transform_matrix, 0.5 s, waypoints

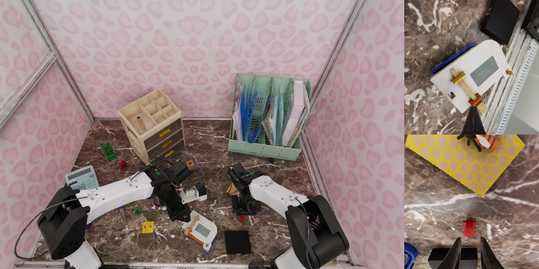R 216 -203 44, -2 -2 -100, 3 -100 2, 27. L 165 9 110, -28 -42 -86, -82 -36 44, 0. Camera -103 -57 912, 63 2 -77, 1 -100 -1
right matrix: 0.999 0.029 -0.017 0.216 0.029 -0.999 -0.018 -0.203 -0.018 0.018 -1.000 0.044; gripper: 0.027
left matrix: 0.500 -0.821 -0.277 0.165 -0.832 -0.365 -0.419 0.009 0.243 0.440 -0.865 0.110; gripper: 0.000

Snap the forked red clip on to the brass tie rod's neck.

right matrix: 1.000 0.028 0.000 0.219 0.028 -1.000 -0.009 -0.202 -0.001 0.009 -1.000 0.018; gripper: 0.028
